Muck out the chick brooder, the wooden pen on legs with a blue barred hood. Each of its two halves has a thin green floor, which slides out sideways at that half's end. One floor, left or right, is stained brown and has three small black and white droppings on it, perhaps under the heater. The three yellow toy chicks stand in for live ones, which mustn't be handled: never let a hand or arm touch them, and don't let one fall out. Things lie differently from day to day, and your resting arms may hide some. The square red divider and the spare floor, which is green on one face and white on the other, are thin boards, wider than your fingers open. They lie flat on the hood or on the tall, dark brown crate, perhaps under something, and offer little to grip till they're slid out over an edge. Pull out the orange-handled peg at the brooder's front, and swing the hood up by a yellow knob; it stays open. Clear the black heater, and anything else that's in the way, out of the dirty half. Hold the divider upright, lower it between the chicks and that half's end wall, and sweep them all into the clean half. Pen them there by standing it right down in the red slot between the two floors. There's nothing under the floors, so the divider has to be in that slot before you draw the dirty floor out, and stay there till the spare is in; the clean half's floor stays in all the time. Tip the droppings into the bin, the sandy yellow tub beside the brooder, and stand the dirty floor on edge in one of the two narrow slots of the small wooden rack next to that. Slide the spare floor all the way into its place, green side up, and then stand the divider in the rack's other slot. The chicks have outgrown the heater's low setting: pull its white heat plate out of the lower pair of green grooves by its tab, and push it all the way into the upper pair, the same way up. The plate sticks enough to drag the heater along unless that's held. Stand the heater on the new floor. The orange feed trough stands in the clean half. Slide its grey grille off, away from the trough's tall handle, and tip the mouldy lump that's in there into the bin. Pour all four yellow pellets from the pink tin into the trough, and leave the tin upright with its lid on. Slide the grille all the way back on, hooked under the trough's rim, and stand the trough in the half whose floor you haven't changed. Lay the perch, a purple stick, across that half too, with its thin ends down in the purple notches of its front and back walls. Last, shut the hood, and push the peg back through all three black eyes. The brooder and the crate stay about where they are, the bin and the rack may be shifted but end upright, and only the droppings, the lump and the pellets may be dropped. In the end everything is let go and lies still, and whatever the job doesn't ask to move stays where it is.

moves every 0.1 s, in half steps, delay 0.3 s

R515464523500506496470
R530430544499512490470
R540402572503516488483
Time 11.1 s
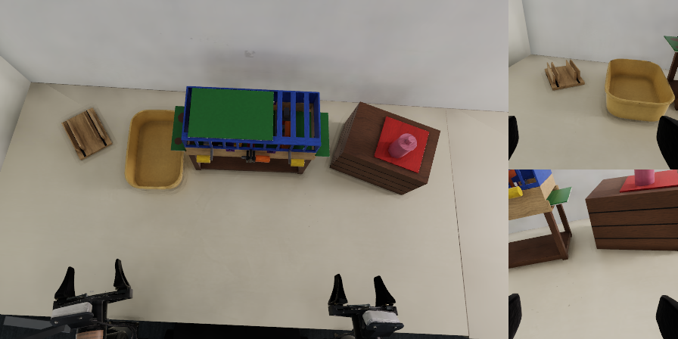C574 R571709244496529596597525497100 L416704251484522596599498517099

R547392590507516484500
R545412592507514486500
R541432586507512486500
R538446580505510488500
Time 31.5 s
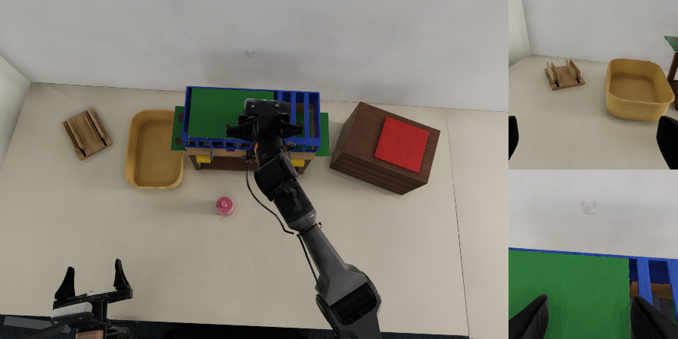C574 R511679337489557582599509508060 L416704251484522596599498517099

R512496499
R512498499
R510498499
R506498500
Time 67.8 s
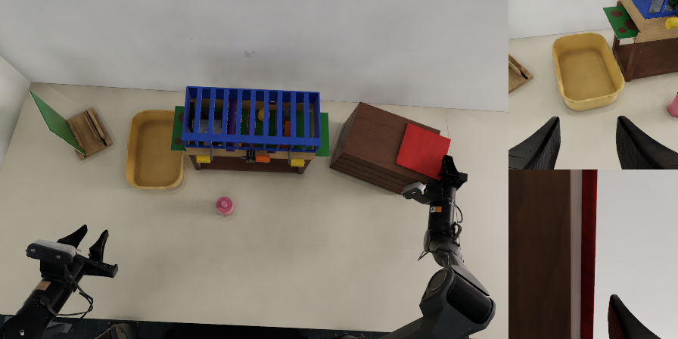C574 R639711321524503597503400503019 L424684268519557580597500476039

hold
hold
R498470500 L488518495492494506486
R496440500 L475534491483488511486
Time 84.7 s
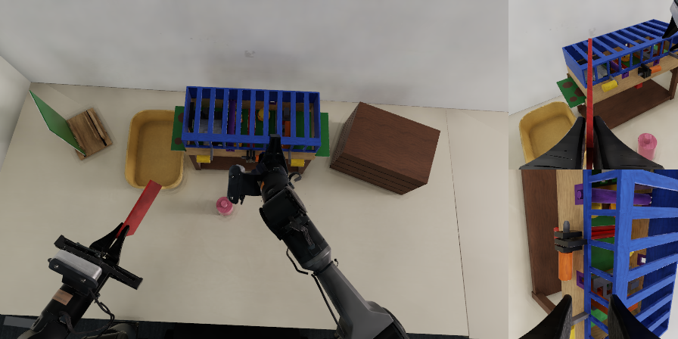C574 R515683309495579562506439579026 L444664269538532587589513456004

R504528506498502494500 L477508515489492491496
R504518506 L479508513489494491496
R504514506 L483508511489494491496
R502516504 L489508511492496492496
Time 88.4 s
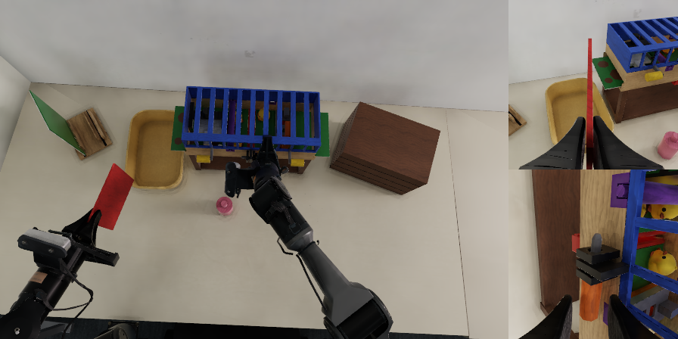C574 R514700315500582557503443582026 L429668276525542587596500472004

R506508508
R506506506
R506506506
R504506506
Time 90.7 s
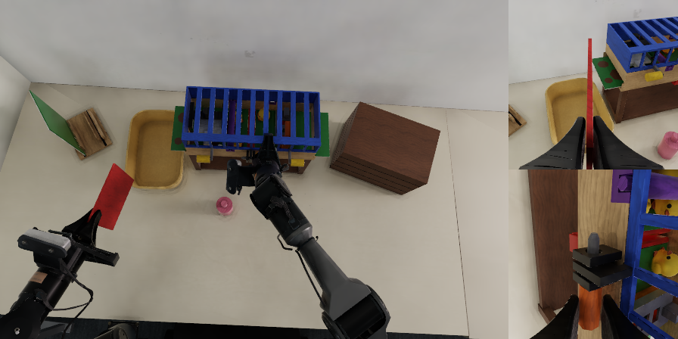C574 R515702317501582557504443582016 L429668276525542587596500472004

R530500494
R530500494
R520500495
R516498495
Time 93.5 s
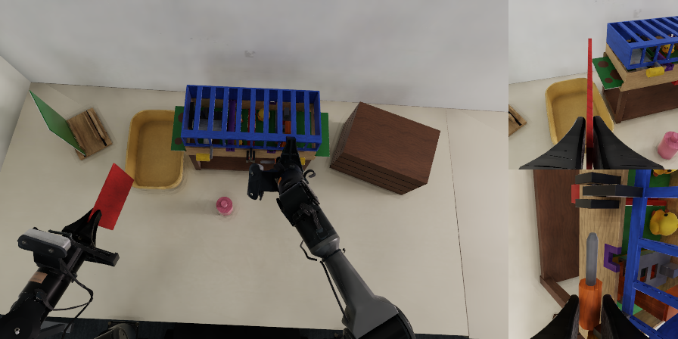C574 R527697312501582557504443582016 L429668276525542587596500472004

R514542427484490497490
R514548433484488499490
R511548439484488499490
R515550445484488501490
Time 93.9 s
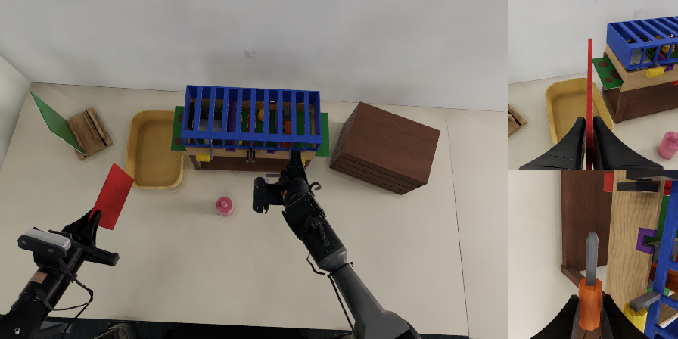C574 R531699303502586552502448586016 L429668276525542587596500472004

R519552447484488501490
R519552451484488501490
R522554455482486501490
R524558457482486501490
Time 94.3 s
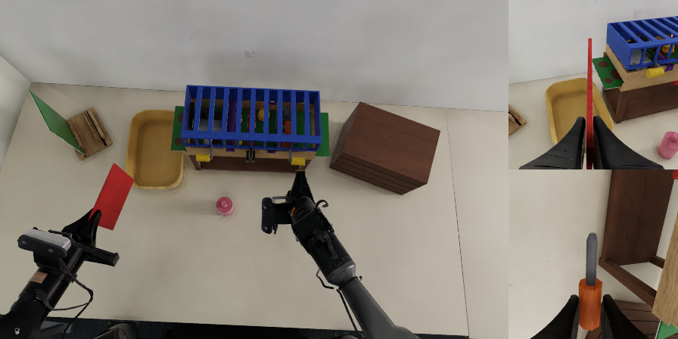C574 R536709290501591541496460591016 L429668276525542587596500472004

R524558459482486501490
R526560459480486501490
R528560458480486501490
R528558460480486501490
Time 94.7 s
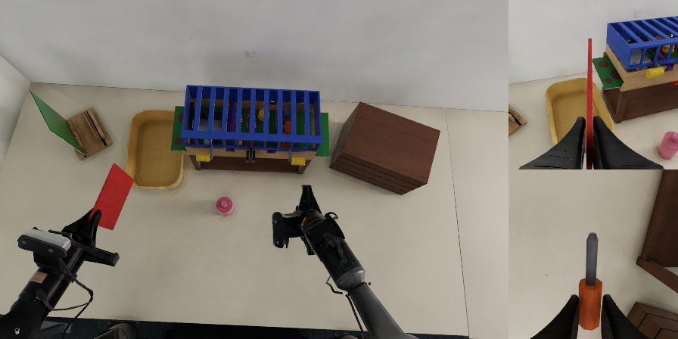C574 R542718282500596529490471595016 L429668276525542587596500472004

R528560460480486501490
R528562460480486499490
R526562463480486499490
R517550475486490499490
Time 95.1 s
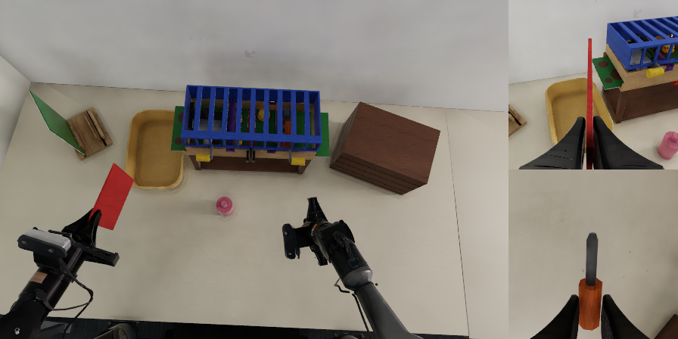C574 R548726275500598518484482597016 L429668276525542587596500472004

R513544479488492501490
R511540481488494501490
R511540481488494501490
R509536483490494501490
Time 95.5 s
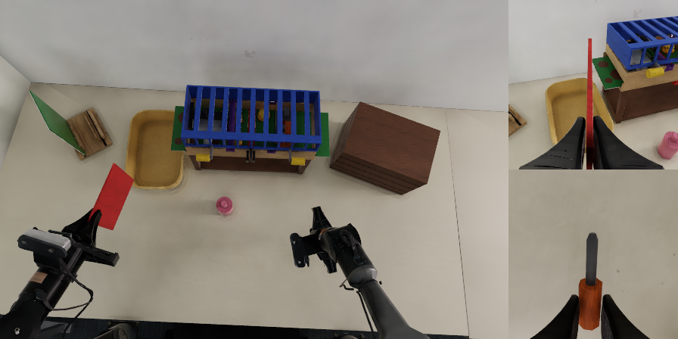C574 R553733269500600509478491597016 L429668276525542587596500472004

R505532486492494500490
R503528488492494500490
R503526490492496500490
R504526492494496500490
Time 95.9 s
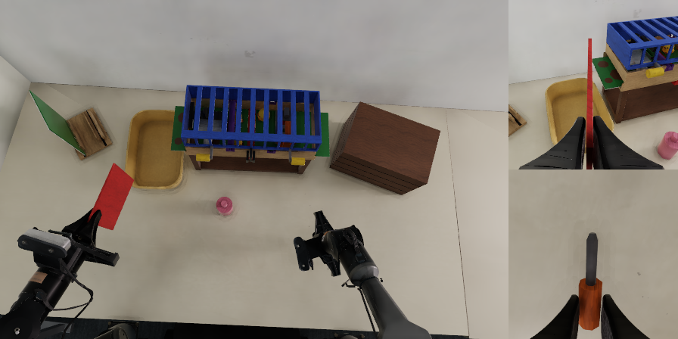C574 R556737266500600504476496597016 L429668276525542587596500472004

R503526490494496500490
R501526490494496500490
R500520494
R498516498
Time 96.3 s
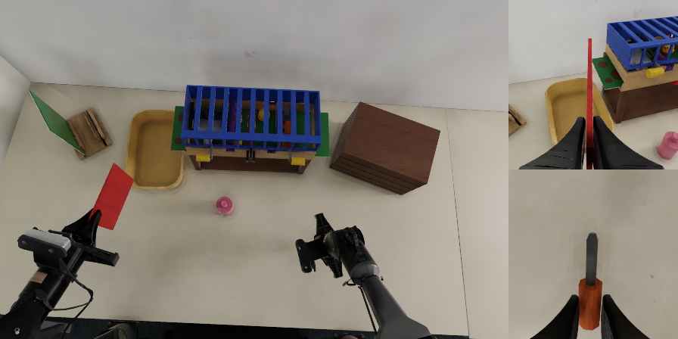C574 R557740264500600501474499597016 L429668276525542587596500472004

R496514498
R494514498
R494512498
R494512498
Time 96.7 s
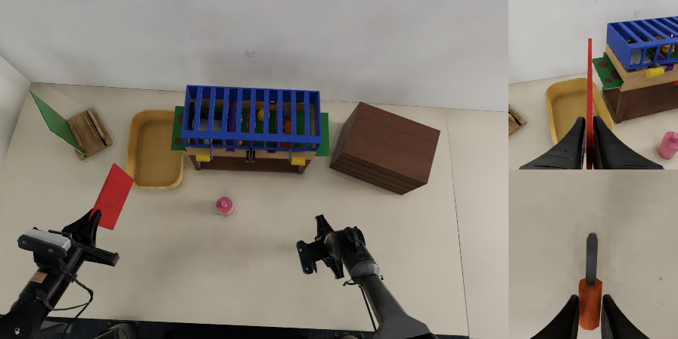C574 R558741264500600499473501596016 L429668276525542587596500472004

R496510498
R496506500
R496504500
hold
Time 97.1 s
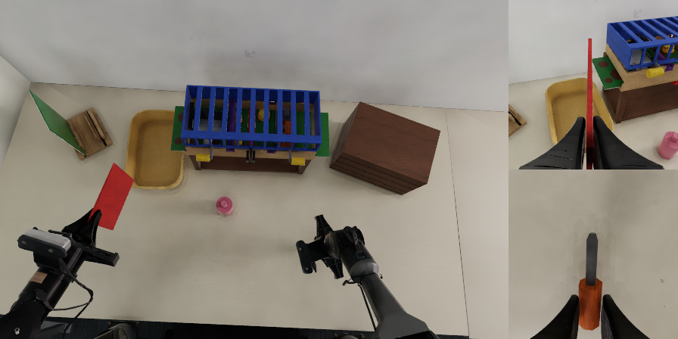C574 R558742264500600499473501596016 L429668276525542587596500472004

hold
R500510500
R500518500
R500522500
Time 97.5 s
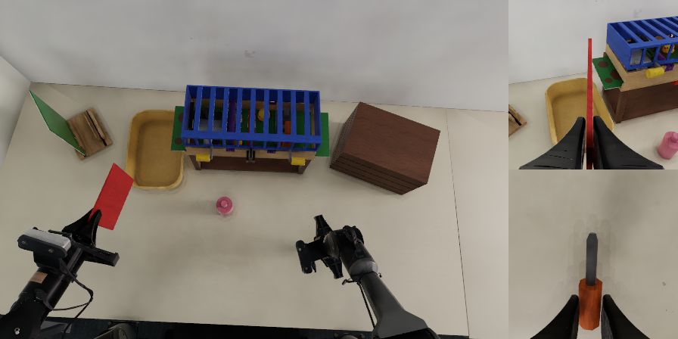C574 R557743263500600498473502596016 L429668276525542587596500472004

R500520500
R500516500
R500516500
R500516500
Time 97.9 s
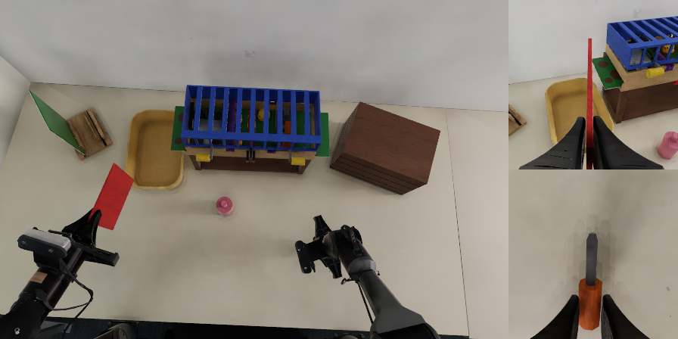C574 R557745263500600498473502596016 L429668276525542587596500472004

R500516500
R500510500
R500506500
R500506500
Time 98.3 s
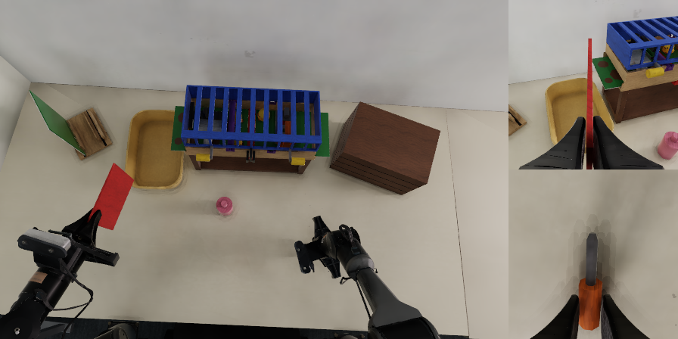C574 R557748264500600498473501596016 L429668276525542587596500472004

R500508500
R500506500
R500506500
R500506500
R500506500
R500506500
R500506500
R500506500
R500506500
R500506500
R500506500500500500521
R500506500500500500521
R500504500500500500514
hold
R502500496
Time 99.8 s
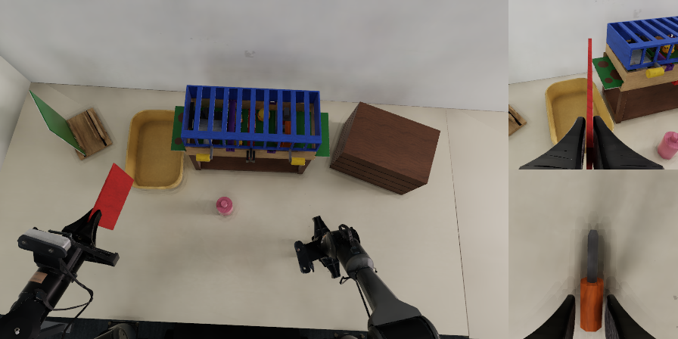C574 R557749264500600499473501596034 L429668276525542587596500472004

R502500496
R500498496
R500472496
R502448496
R502424496
R500408500
R500430502
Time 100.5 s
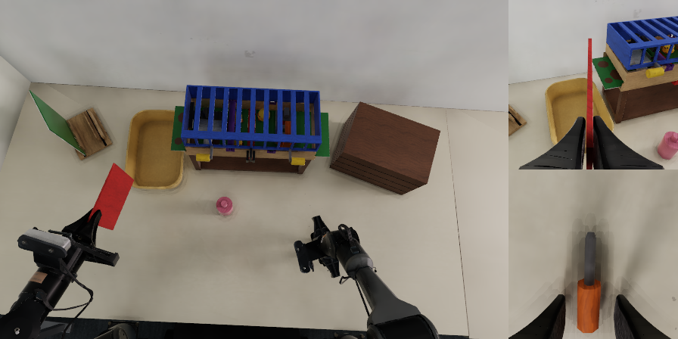C574 R557748263500600498473501596035 L429668276525542587596500472004

R502456502
R491448525514506503500
R479426551530510506500
R470406572541512510500
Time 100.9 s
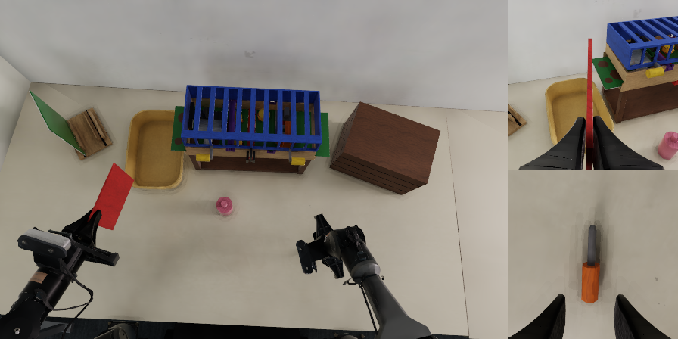C574 R557739263499600498473502596035 L429668276525542587596500472004

R464398580545514512500
R464396582549514513500
R467396584549514513500
R467394584551514513500
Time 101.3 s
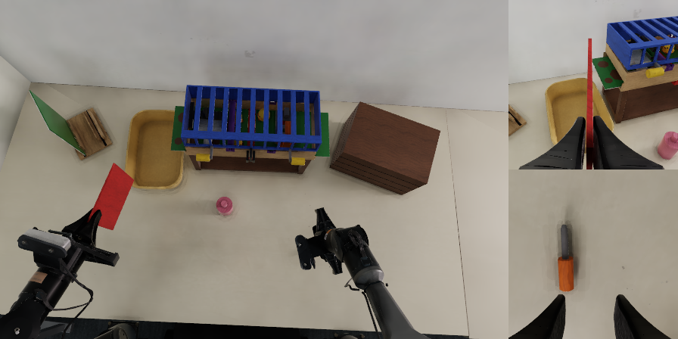C574 R553729271496599513477486596035 L429668276525542587596500472004

R469392584551514513500
R469390584551514513500
R469388584551514513500
R468386582551514513500
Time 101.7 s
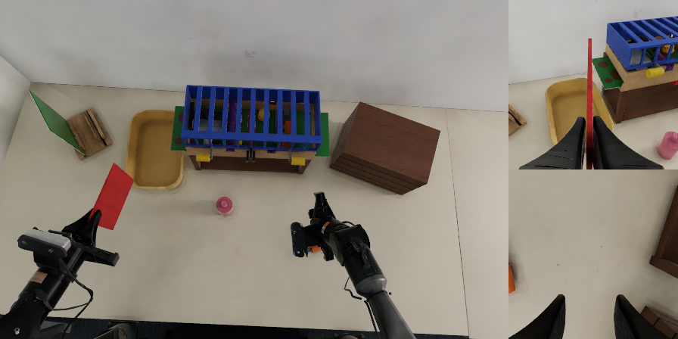C574 R548718282491594534485465592035 L429668276525542587596500472004

R468384582553514513500
R468384580553514515500
R468382582553514515500
R479412557537510512500
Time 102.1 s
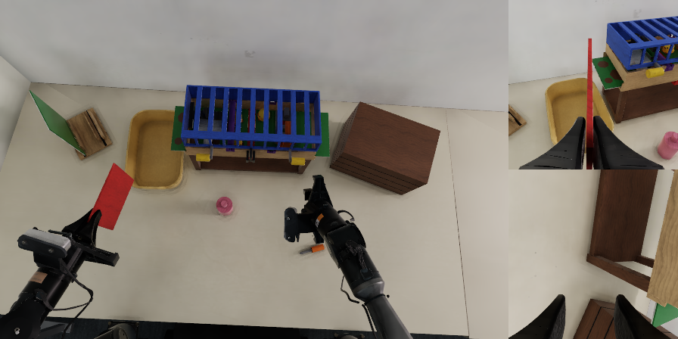C574 R542705294489582556493443582035 L429668276525542587596500472004

R490444533520506507500
R497466512510502503500
R500474506506502502500
R502474506506502502500
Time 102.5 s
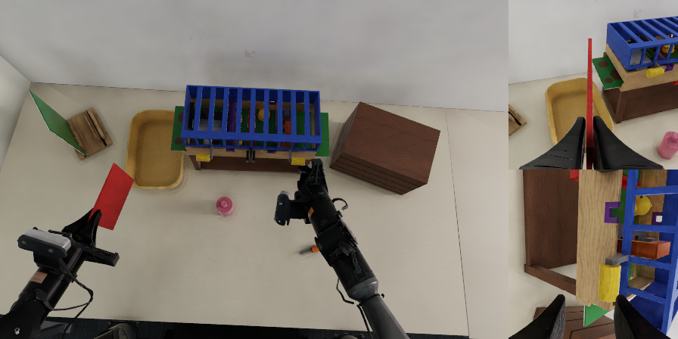C574 R538693305488567574501426567035 L429668276525542587596500472004

R502474506506502502500
R502478506506502502500
R502484502
R502488500
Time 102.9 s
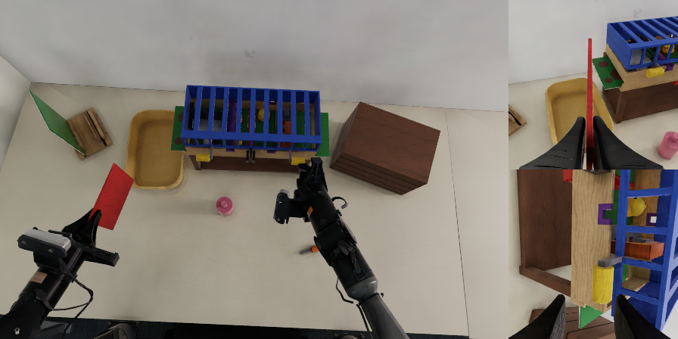C574 R537692305488566575502425566035 L429668276525542587596500472004

R500490500
R500492498
R500494498
hold
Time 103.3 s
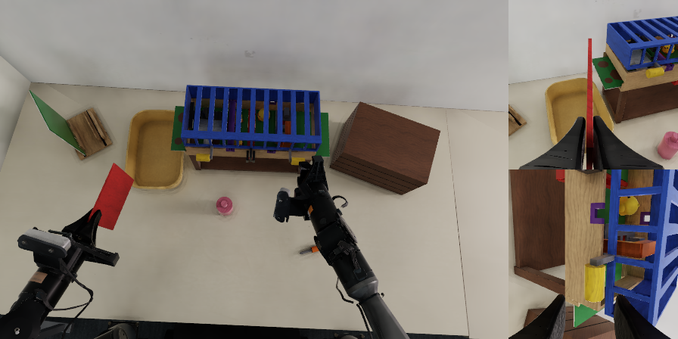C574 R537690306488564576503424565035 L429668276525542587596500472004

hold
hold
hold
R499512514
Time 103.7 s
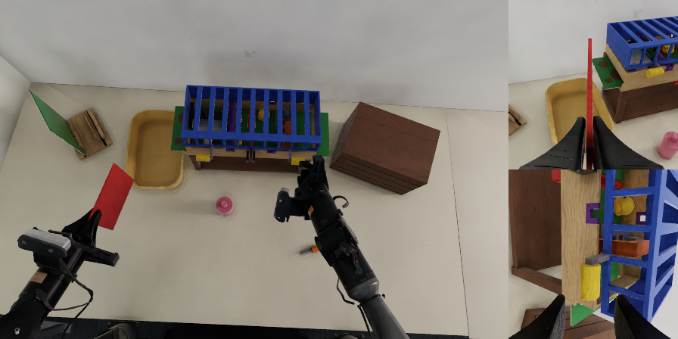C574 R537689306488564576503423564035 L429668276525542587596500472004

R497520524
R494526530
R495526526
R499524524
R499520524
R499520524
R499520522
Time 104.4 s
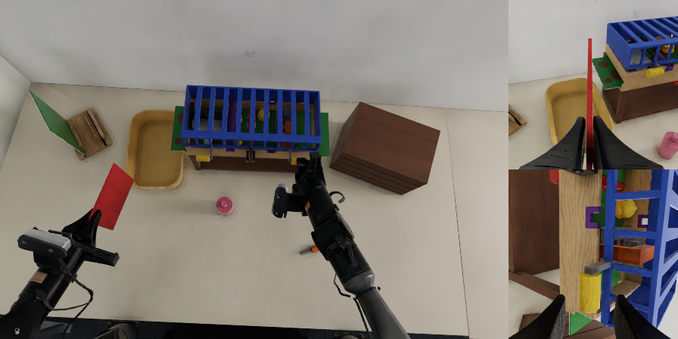C574 R536691309488564576503423564035 L429668276525542587596500472004

R499520522
R501520522
R501520520
R501516516
